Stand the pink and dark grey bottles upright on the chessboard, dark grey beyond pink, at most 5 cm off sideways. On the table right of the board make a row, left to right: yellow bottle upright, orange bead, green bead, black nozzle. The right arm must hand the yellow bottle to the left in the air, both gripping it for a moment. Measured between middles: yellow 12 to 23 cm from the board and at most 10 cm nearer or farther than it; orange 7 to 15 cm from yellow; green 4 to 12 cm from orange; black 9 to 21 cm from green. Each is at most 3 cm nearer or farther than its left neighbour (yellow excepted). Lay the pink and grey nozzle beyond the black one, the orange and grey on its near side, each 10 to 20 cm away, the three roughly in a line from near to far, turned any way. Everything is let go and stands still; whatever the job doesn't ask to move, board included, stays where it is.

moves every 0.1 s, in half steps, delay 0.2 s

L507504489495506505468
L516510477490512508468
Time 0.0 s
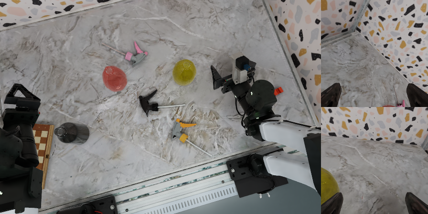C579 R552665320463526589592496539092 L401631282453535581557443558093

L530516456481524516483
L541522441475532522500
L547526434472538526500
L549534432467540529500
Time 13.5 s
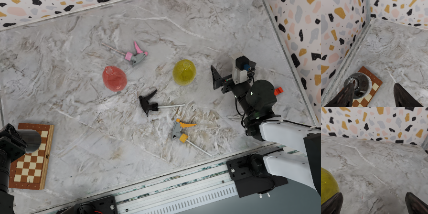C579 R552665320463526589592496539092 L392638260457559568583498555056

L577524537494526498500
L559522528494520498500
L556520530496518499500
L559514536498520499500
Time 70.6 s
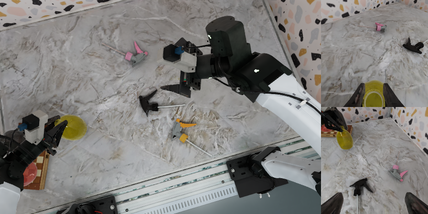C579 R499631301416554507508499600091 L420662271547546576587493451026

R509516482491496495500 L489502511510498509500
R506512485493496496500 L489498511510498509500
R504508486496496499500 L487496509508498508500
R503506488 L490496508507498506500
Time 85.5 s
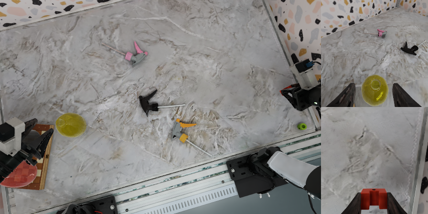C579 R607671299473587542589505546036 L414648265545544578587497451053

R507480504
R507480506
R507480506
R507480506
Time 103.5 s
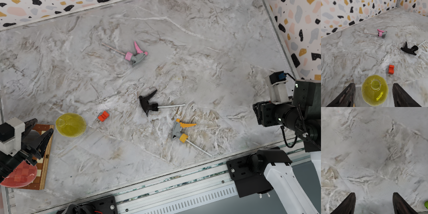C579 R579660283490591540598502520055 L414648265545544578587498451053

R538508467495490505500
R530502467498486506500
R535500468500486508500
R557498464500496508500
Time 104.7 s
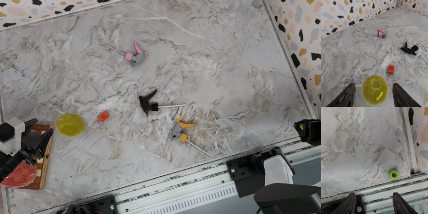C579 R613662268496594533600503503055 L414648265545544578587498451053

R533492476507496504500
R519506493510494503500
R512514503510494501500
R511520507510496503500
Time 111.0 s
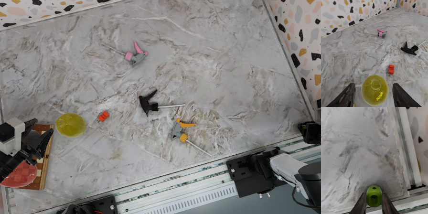C579 R626684269496593536600505500023 L414648265545544578587498451053

R505466489496500499504
R506438485
R504410485
R504414485501500496500
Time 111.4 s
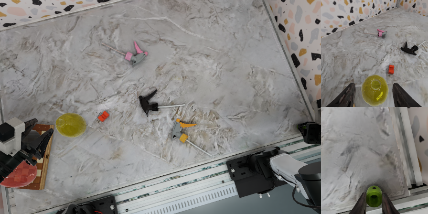C579 R626683269495594535600506500023 L414648265545544578587498451053

R496432484
R487464486
R488478491
R496482493
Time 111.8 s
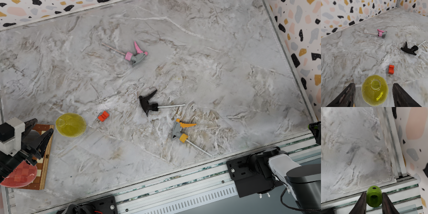C579 R627672268497594535600503499023 L414648265545544578587498451053

R503480497
R507480498
R509480498502500494500
R511480499502500492500
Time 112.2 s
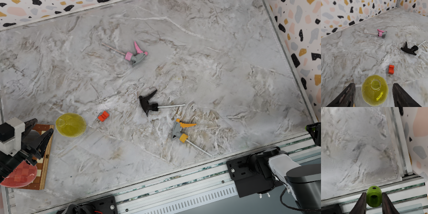C579 R625672267494594534600507500023 L414648265545544578587498451053

R511480499504500493500
R511480499502500492500
R511480499502500494500
R510482501502500494500
R510482501502500494500
R510482501502500494500
R510482501502500494500
R511482499502500494500
R508484500502500494500
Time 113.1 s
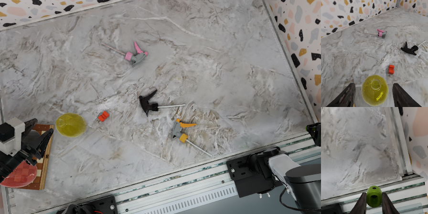C579 R625672267494594534600506500023 L414648265545544578587498451053

R504490499
R501494498
R501494496
R501494496
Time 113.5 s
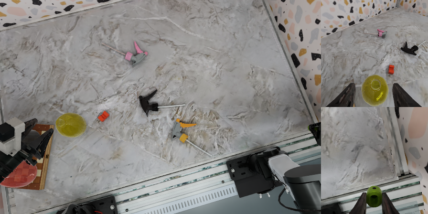C579 R626671267496594535600505500023 L414648265545544578587498451053

R501494496
R502494499
R502494499
R502496499
R502496499
R502496499
R480490507501498498500
R457484515
R432480523500496500500
R410486526498496506500
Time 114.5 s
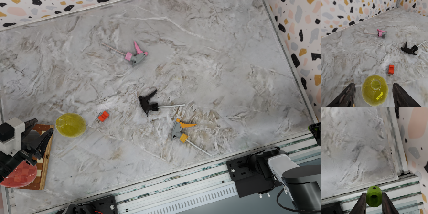C579 R625669267497594535600503500023 L414648265545544578587498451053

R403496522495500509500
R425504509495504511500
R430504508493508511500
R427504509493508511500
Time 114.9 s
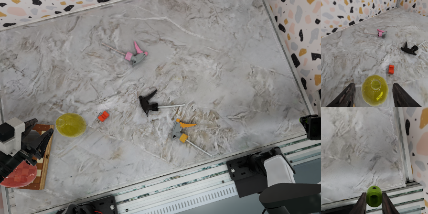C579 R613664273497593538600499508023 L414648265545544578587498451053

R413500516494504509500
R434502507494508507500
R439506504492512506500
R434508507490514506500
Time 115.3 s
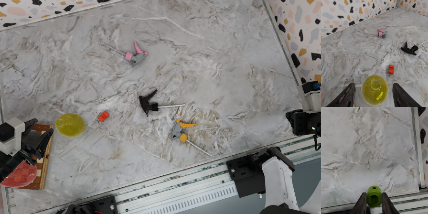C579 R601661277494592538599501513023 L414648265545544578587498451053

R420506512493510504500
R442506507495514503500
R450506507496518501500
R445506510496518501500
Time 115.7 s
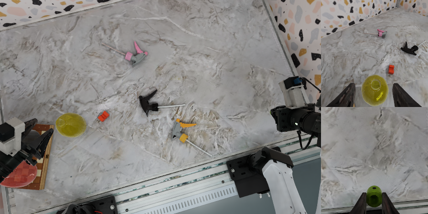C579 R587660279490593535598504518023 L414648265545544578587498451053

R427504516498512499500
R448502515500514500500
R451498522502518499500
R444494531505518497500
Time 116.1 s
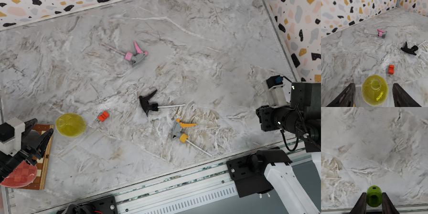C579 R576660279488594532598505520023 L414648265545544578587498451053

R424488536509512498500
R443488536510514501500
R443488536512516501500
R433488534512514501500
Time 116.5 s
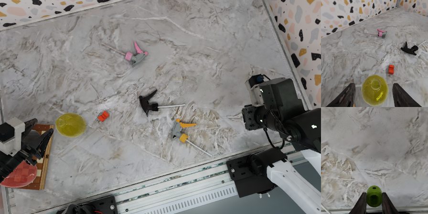C579 R565661279490595528598504521023 L414648265545544578587498451053

R414488535512508501500
R433490534512510503500
R433492534512510503500
R427490532514508504500
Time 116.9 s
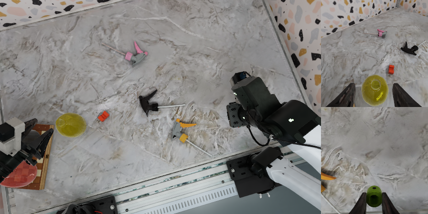C579 R554661281491596528598503521023 L414648265545544578587498451053

R409492531512504503500
R426494530512506503500
R428494528512508503500
R422494527512506503500
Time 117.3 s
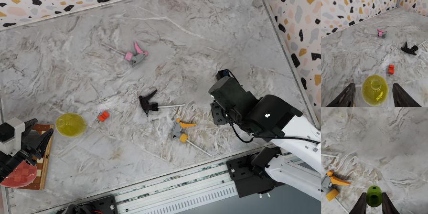C579 R543660283490596528597503523023 L414648265545544578587498451053

R408496527510502503500
R425498525509504505500
R425500523509504505500
R422502520510504503500
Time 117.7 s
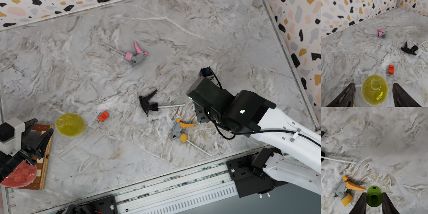C579 R531660284490595528597503524023 L414648265545544578587498451053

R406502518510500503500
R423504517510502503500
R425506517510502503500
R421506516510502503500
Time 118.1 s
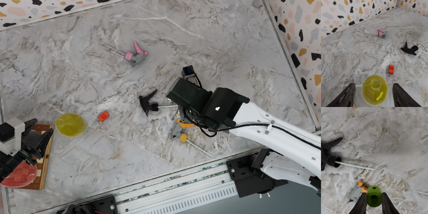C579 R519661285489595528597504526023 L414648265545544578587498451053

R407510516508500500500
R426510513508502500500
R427514509508502500500
R426516507508502500500
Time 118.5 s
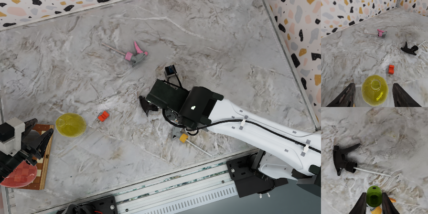C579 R507662286488595529596504528023 L414648265545544578587498451053

R412520505508500500500
R431520504506500500500
R434522501507500498500
R430524500507500498500
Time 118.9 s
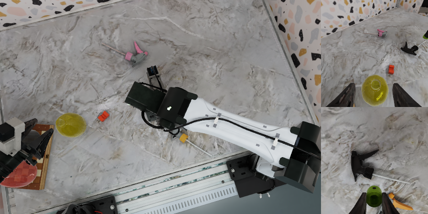C579 R494663286486595529595505530023 L414648265545544578587498451053

R414530498507500498500
R435530497507500498500
R439534496505500495500
R436536497505502495500
